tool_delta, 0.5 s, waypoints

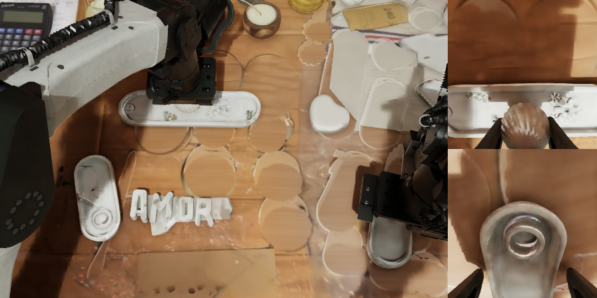R 255 609 192, 0 100 0, 97 0 -26, 88. L -64 584 401, 1 97 25, 100 -1 -3, 46. Camera 625, 0 89 46, 100 0 0

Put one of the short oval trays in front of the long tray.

R500500500500499500498 L498499504502500499484
